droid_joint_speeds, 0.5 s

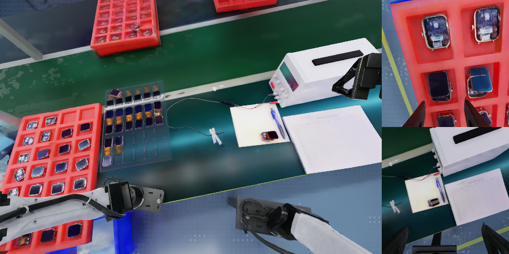R joints -13 77 100 -85 -5 -11, 272 -277 297, 47 -1 -88, -1 -100 1, 92. L joints 120 103 74 -52 5 20, -166 549 59, -2 17 -99, 99 16 1, 47. Camera 57 3 547, 37 12 -92, 15 -99 -7

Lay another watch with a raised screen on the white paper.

[0.00, 0.00, 0.00, 0.00, 0.00, 0.00, 0.00, 0.00, 0.00, -0.01, 0.00, 0.01, 0.00, 0.50]
